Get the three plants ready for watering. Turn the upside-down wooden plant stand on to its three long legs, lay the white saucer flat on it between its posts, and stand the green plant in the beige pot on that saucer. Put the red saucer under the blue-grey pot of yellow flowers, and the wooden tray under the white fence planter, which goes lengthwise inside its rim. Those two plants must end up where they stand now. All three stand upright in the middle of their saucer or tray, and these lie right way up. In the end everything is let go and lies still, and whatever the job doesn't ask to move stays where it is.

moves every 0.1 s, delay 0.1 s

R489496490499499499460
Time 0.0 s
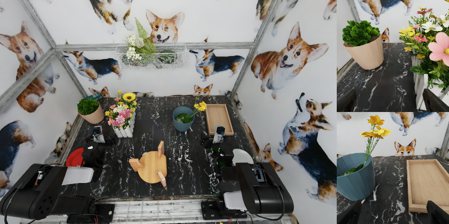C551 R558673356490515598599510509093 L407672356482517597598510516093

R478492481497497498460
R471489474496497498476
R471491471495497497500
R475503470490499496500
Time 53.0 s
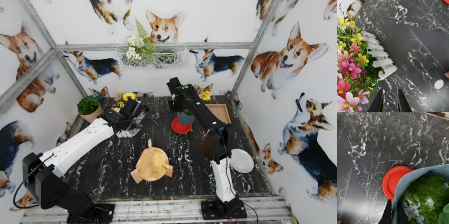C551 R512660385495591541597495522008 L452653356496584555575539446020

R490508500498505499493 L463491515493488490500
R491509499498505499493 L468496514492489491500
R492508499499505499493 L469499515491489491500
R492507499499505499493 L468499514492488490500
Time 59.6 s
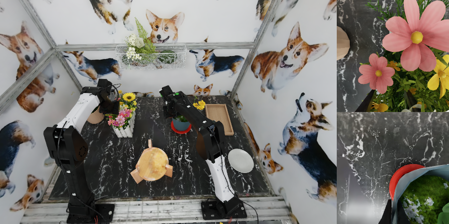C551 R506673385499592539599497511012 L419665384500594534600498504039

R501500501500500499524
R501502500
R500504500
R500504500
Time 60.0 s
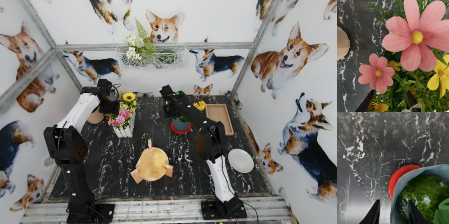C551 R506672385499592540599496510040 L419665384500594534600498504040

R500504500
R500504500
R501493496
R501481493
R506469489500501500500
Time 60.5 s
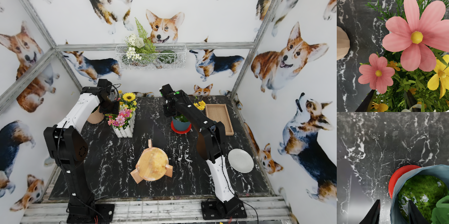C551 R506669385499591540599497510040 L419665384500594534600498504040

R512465485500502499500
R526477479500503498500
R536480479502504499500
R543482479505505500500
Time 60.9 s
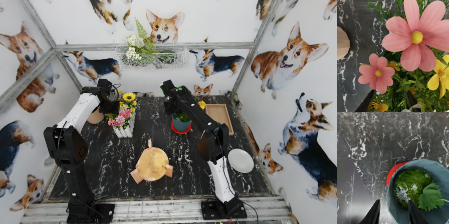C551 R509661381500592540599495510040 L419665384500594534600498504040

R533486491506504501500
R530493497508503501500
R530500498508502500500
R538505492507502500500
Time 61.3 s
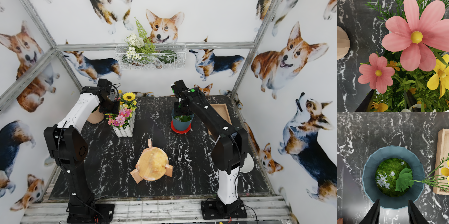C551 R522657375503590544600495503040 L419665384500594534600498504040

R529498498507502500500
R530495501509501501500
R530497501510501501500
R537505494508501500500
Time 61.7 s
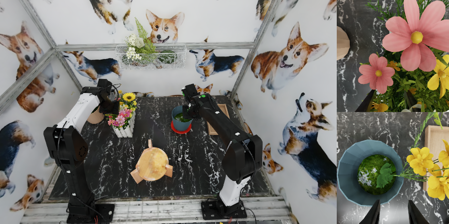C551 R533657372505588548600494499040 L419665384500594534600498504040

R528502498507500501500
R527501502508499501500
R527504503509498501500
R533510500508498501500
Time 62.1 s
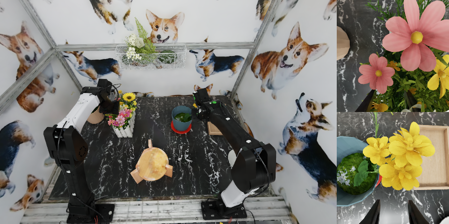C551 R545659369509585552600493495040 L419665384500594534600498504040

R526506502507499502500
R524505506509498502500
R525507509510497502500
R531512507509496502500
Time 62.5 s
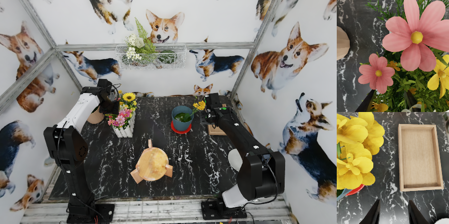C551 R557662368511583556599493492040 L419665384500594534600498504040

R524508508508497502500
R523506509509496502500
R524506508511495502500
R531509506511495502500
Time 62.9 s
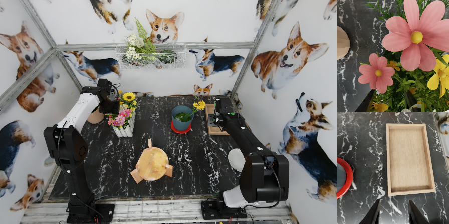C551 R568666368511580559599493490040 L419665384500594534600498504040

R525506506510496501500
R522505508510494501500
R522506509511493501500
R529511508512494502500
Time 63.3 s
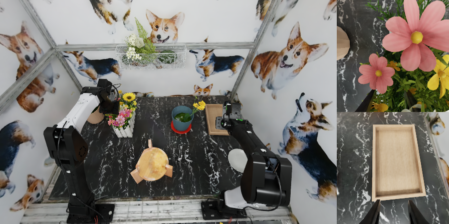C551 R578669368513577562599494488040 L419665384500594534600498504040

R523509507510495501500
R521510509510494501500
R522514511511493501500
R526521510510493502500
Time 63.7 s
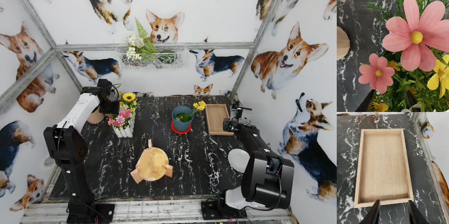C551 R590672368512571569599495488040 L419665384500594534600498504040

R522522507507494502500
R513519510508493501500
R506515512509492501500
R505517511508493501500
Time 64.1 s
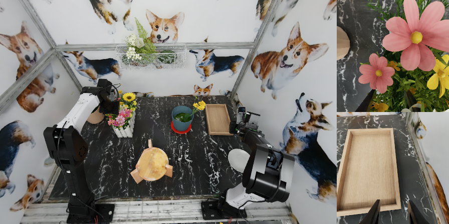C551 R599678369512567573599496488040 L419665384500594534600498504040

R505517509506494502500
R504515508506495501500
R501512507505495501500
R501512505505495501500
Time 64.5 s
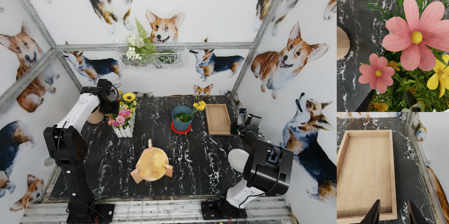C551 R603681371510564576599497489040 L419665384500594534600498504040

R501512504504496502500
R501514503504496502500
R500515502503496502500
R497513502503496502500
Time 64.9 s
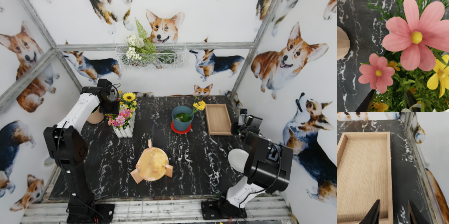C551 R605683373510562578599497490040 L419665384500594534600498504040

R496510501502496502500
R495508500502496502500
R495509500501496502500
R495509499501496501500
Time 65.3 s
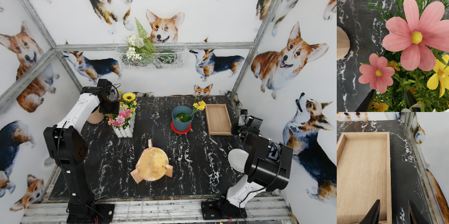C551 R605683373509561579599498490040 L419665384500594534600498504040

R495509499501497501500
R495508499500497501500
R497505500
R498501501
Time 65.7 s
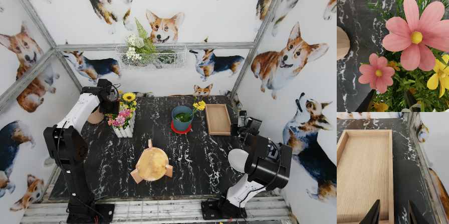C551 R604685373507561579600499492040 L419665384500594534600498504040

hold
hold
hold
hold
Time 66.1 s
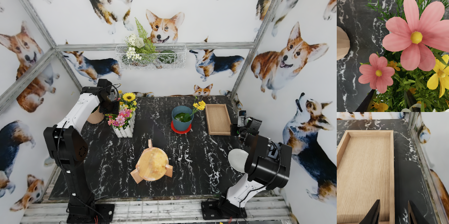C551 R604686373506560579600499494040 L419665384500594534600498504040

R499508502 L500509503
R498515504 L499518505
R499520507 L499525505
R499519507 L499530503
R500512508 L500528503
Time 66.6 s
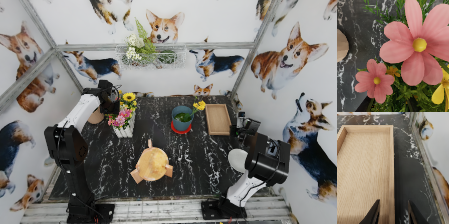C551 R604690374505562579600499494040 L419668385500594535600498504040

R499506509 L500525504
R499504508502500499500 L500524503
R500504508 L500525501
R500504507 L499526500497500500500
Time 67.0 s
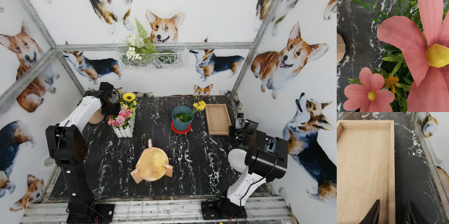C551 R604694375505561579600499494040 L419671387500593537600498504040

R499504507 L499527499496500500500
R499504508 L500527499496500500500
R499502507 L500524499496500500500
R499501505 L499523498496501500500
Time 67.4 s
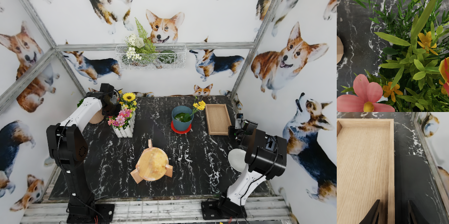C551 R605695376505560580600499494040 L419673387500593538600498504040

R499501504 L499522497495500500500
R499502503 L499522496495500501500
R499501503 L499522496495500501500
R498501503 L499522496495500500500
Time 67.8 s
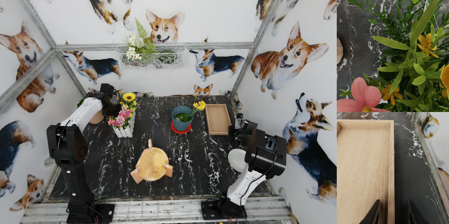C551 R605695376505560580600499494040 L419673388501592538600498504040

R499501503 L499520496495500500500
R499501502 L499516498496500500500
L499511499
L500505499
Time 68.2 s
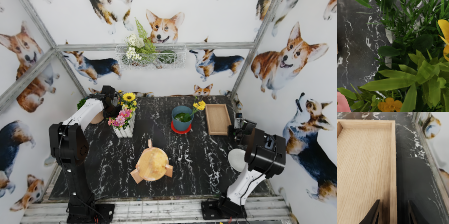C551 R604696377505560580600498495040 L419678387500594535600498504040

hold
hold
hold
R500500500500500500460 L499499500500500500461
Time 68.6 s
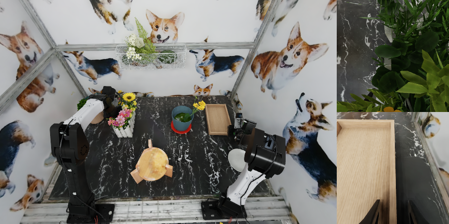C551 R604696377506560580600499494040 L419679387500594534600498504040

R500500500500500500460 L499499500500500500461
R500500499500500500483 L499499500500500500483
R501501499500500499492 L500499499500500500495
R501501499500500499491 L499499499500500501495
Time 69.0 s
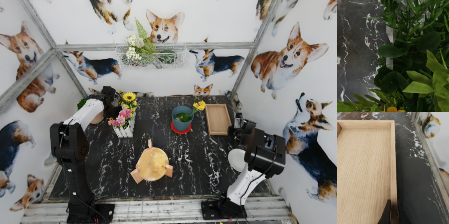C551 R604696377506560580600499494009 L419679387501594534600498504006

R501501499500500499491 L499499500500500501495
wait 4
R500486499 L500491499
R500471499 L500482499
R498457498500501500491 L499477498
R497445498 L498474497
R496435501503502500491 L497472499
R496440507506501500491 L497475501504500499495
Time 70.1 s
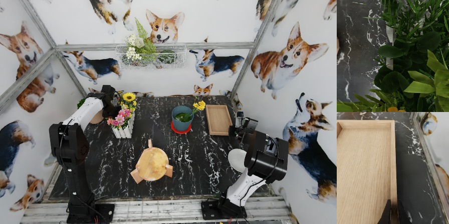C551 R604691374507565575600499492009 L418677384500595530600500503006

R494436508508501500491 L495470499505499499495
R491435505509501501491 L492466497506499499495
R490430502508501501491 L491461494507500498495
R492435505510501501491 L493460495508500498495
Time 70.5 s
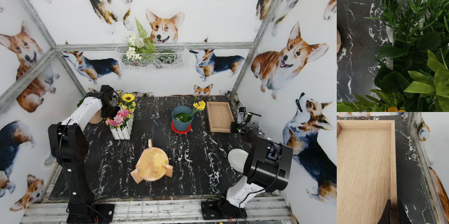C551 R602681373508567574600499490009 L416676382499596527600500503006

R490432505511501500491 L492459492509500498495
R488433501510502501491 L493461490508500498495
R485430498509502501491 L493464487507500498495
R488434500510501501491 L495467492507500498495
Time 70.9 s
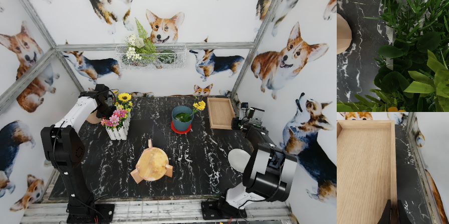C551 R600669371509566574599499489009 L412671379498596528600501504006

R486434498510501500491 L495468490508500497495
R483436493510502501491 L494469489508500497495
R478435489509502501491 L493468487508500497495
R482440492510501501491 L495468493509500498495
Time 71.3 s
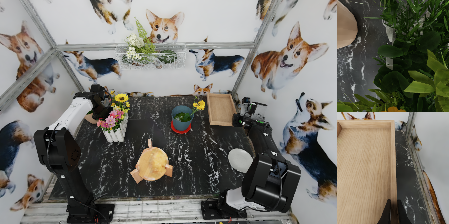C551 R596659369510566574599500487009 L409669374498596527600500504006

R479441492511502501491 L495469493508499498495
R474445490510502501491 L495471491508499498495
R467445486509502501491 L494472488507499498495
R474448490510502501491 L495473490507499498495
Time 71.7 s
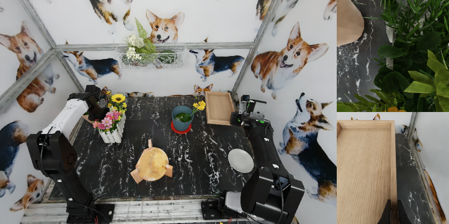C551 R589650365510566574599500487009 L407667371498596528600501505006

R473450492512503501491 L495472492508499498495
R470455492511504501491 L496473492508499497495
R461457491511504501491 L494473489508499497495
R470459494511503502491 L496474493508499498495
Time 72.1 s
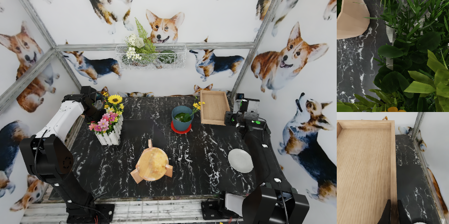C551 R578645361510566574599499487009 L404665367498596528600501507006

R472461496512504502491 L496474493508499498495
R470463498512505503491 L497475492507499498495
R463463499512506502491 L495475490507499498495
R469462500513505503491 L496476492507499498495
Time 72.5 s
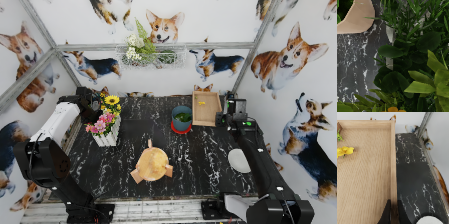C551 R566644359510567574599498488009 L401663364497596528600500508006

R472462502514506504491 L496476492507499498495
R473463504514507504491 L497476492507499498495
R466464505514507504491 L496477491507498498495
R471465506513505505491 L497477493507498498495
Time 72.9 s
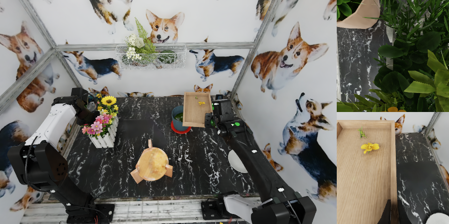C551 R554643357510566574599497489009 L398662361497596528600500510006

R472470509512506506491 L497477493507498498495
R471474509511507505491 L497477493507499498495
R465476510511507505491 L496478491507498498495
R470475509511506506491 L498479493507499498495
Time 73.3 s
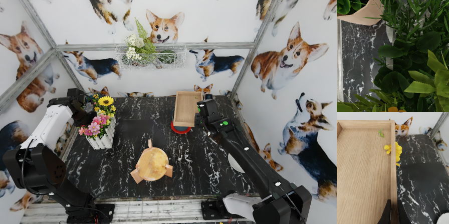C551 R542643358510566575599497490009 L396660358496596528599500512006

R472475511511507506491 L498479494507499498495
R471475512512507506491 L498479494507499498495
R464476514512507506491 L497479493507499499495
R470477512511505507491 L499479494507499499495
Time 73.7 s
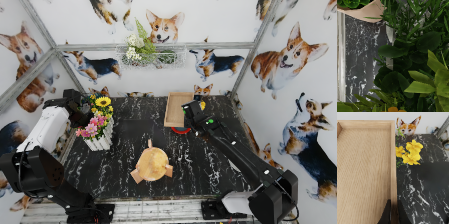C551 R531645359510566575599496490009 L394660356496596528599500514006

R471478514511506507491 L499479495507499499495
R471479515511506507491 L498479495507498499495
R464480517512506507491 L496480494507498499495
R470480514511505507491 L498481494507498499495
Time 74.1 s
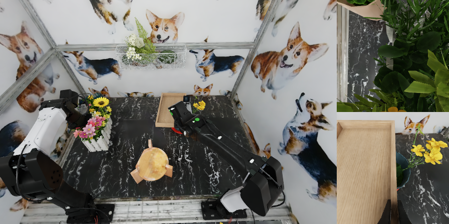C551 R520648361510566575599495491009 L392658354495596528599500515006

R471482516511505508491 L498480495507498499495
R470482519512505508491 L499480495507499499495
R463483522512505508491 L498480495507498499495
R468481519512504509491 L499481496507499499495
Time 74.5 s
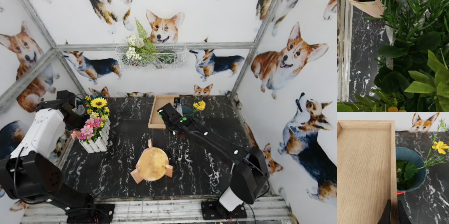C551 R512652362511566574599494491009 L391658352495596528599500517006

R468484519512503509491 L499481496506499499495
R469485520512504509491 L499482496506499499495
R462487524512504509491 L498481496507498499495
R467484521512503509491 L500481497507499499495
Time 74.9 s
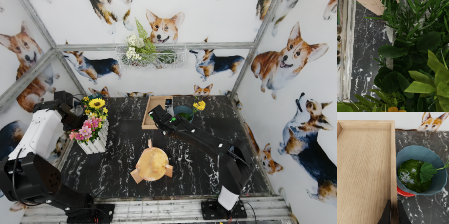C551 R501658366509566574600494493009 L389657350494596528598501518006

R468487519511503508491 L500481497507499499495
R468487518511503508491 L500481497507499499495
R461490521512503509491 L500482496507499499495
R468487518511503509491 L501482497507499499495
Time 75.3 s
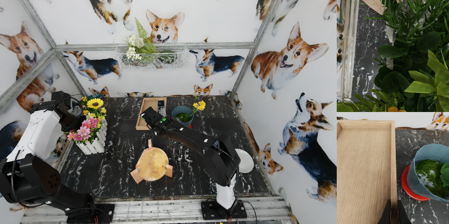C551 R491664369508566574600493495009 L388656349494596528598501520006

R468489515510503508491 L501482498507499499495
R466489515510503508491 L501482498507499499495
R459491516511502509491 L500482498507499499495
R467489513510502508491 L501482498507499499495
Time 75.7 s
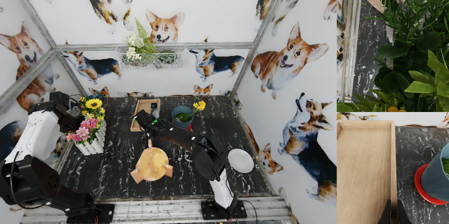C551 R482670371506566575600493498009 L387656348493596528598501521006

R467491510509502508491 L502483499507500499495
R465490510509503508491 L502483499507500499495
R458491510510503508491 L502483498507500499495
R466488508509503508491 L502483499507499499495
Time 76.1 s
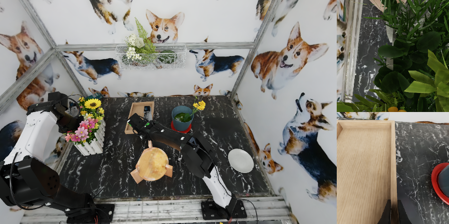C551 R472677372504566575600494501009 L386656347493596528598501521006

R468493504508502506491 L502483499507499499495
R469494504508502506491 L503483500507499499495
R465495505508502506491 L502484499507499499495
R470493504508503506491 L502484500507499499495
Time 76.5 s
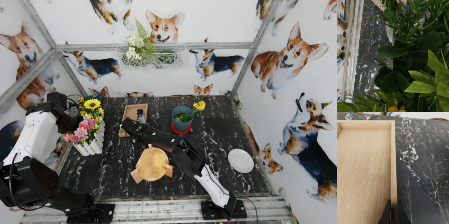C551 R462683371501566575600494504009 L386655347493596528598501522006

R476493503507503506491 L503483500507500499495
R482491504507504506491 L503483501507500499495
R485489507507504506491 L503483501507500499495
R486488508508504506491 L503485501506500499495
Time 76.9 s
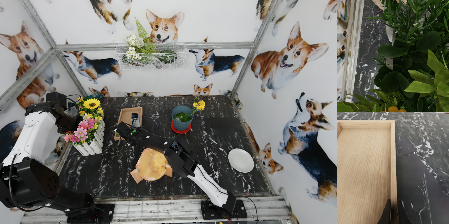C551 R454689369499566575600494506009 L386654346493595529598500522006

R487487506508504506491 L502490502504500499495
R488486506507503506491 L501495503
R487487505507503506491 L500498503
R487489505506503506491 L499498503
